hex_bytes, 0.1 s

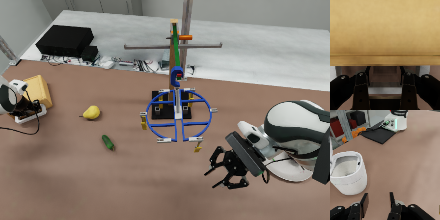R 150 608 147, -68 65 -35, -46 -1 89, 40. L -721 814 540, -9 98 16, 87 0 49, 44. Camera 839, 0 82 57, 100 0 0

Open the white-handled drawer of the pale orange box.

7A18A677874A81389C8BF7FD8067FF8008008007F5
